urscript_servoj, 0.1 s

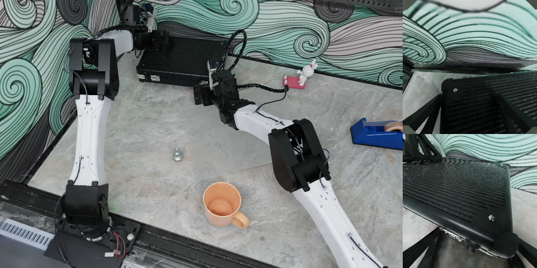R joints 44 166 133 7 10 5, 549 178 17, 77 49 -41, 53 -85 0, 96. L joints 14 148 121 -10 19 1, 669 416 68, 82 -13 -56, -3 -98 18, 96. Camera -133 -1 703, 56 18 -81, 30 -95 0
servoj([0.7738, 2.8954, 2.3292, 0.1158, 0.1764, 0.0929]) # right
rq_move(0) # right
servoj([0.2508, 2.5906, 2.1198, -0.1734, 0.3298, 0.0227]) # left
rq_move(0) # left

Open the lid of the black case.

servoj([0.7998, 2.9085, 2.3444, 0.1646, 0.1196, 0.0906]) # right
servoj([0.2280, 2.5852, 2.1404, -0.1466, 0.3933, 0.0185]) # left
